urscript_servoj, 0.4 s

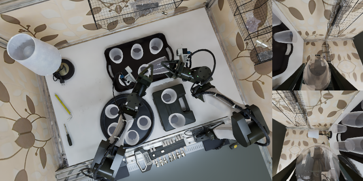R joints 11 97 42 54 -42 87, 416 -117 226, 62 79 1, 3 -2 -100, 75. L joints -40 111 58 55 5 -88, 418 -55 227, 72 -69 4, -6 -1 100, 61. Camera 254 64 974, 11 -3 -99, -29 -96 0
servoj([0.1869, 1.6886, 0.7408, 0.9495, -0.7299, 1.5214]) # right
rq_move(53) # right
servoj([-0.6918, 1.9335, 1.0123, 0.9663, 0.0849, -1.5336]) # left
rq_move(92) # left

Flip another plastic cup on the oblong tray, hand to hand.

servoj([0.1839, 1.6925, 0.7403, 0.9489, -0.7261, 1.5236]) # right
rq_move(1) # right
servoj([-0.6952, 1.9635, 1.0426, 0.9760, 0.0890, -1.5311]) # left
rq_move(202) # left
